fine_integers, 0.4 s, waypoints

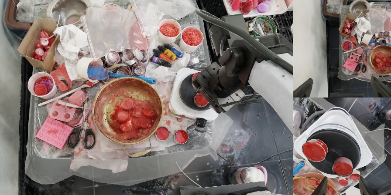R 274 -190 96, 3 7 -100, -82 -57 -6, 47. L 277 273 317, 47 -2 -88, -1 -100 2, 92. Camera 106 6 678, 29 -8 -95, -9 -99 5
27415,-19025,9608,-27177,14257,95,4745,27673,27324,31652,30271,-14,7567,9180

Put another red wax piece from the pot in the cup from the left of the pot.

28005,-19121,15475,-28604,13433,-809,5975,27682,27325,31679,30265,-15,7586,9180
